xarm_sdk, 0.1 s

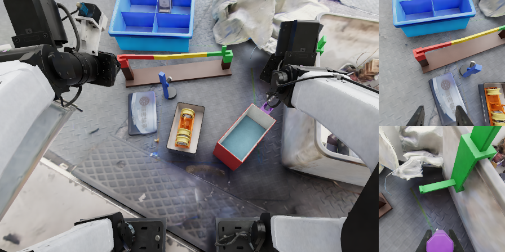R 400 -258 213, 61 -42 -67, -55 -83 1, 20. L 386 195 261, 66 -15 -73, -23 -97 0, 35. Camera 56 4 659, 39 0 -92, -1 -100 0
right.set_servo_cartesian([399.9, -257.6, 213.4, 178.9, -47.6, -32.8])
right.set_gripper_position(176)
left.set_servo_cartesian([386.4, 194.6, 261.5, -179.7, -42.8, -13.3])
left.set_gripper_position(319)

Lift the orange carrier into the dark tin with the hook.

right.set_servo_cartesian([369.3, -263.0, 184.6, 179.5, -48.0, -42.5])
right.set_gripper_position(48)
left.set_servo_cartesian([386.5, 194.6, 261.7, -179.7, -42.8, -13.3])
left.set_gripper_position(321)
